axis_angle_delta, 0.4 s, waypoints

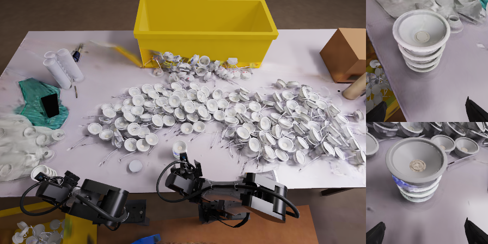R 199 -56 65, 82 6 -57, 14 -98 10, 91. L 122 510 66, 45 66 -61, 84 -54 4, 91. Camera -98 -26 950, 51 -3 -86, -3 -100 1

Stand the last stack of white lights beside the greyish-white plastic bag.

right position: 2.7 -9.9 8.6; rotation: 0.55 0.56 -0.63 9.1; gripper: 9.2
left position: 10.5 -11.6 5.2; rotation: 0.24 -0.12 -0.96 23.0; gripper: 9.2
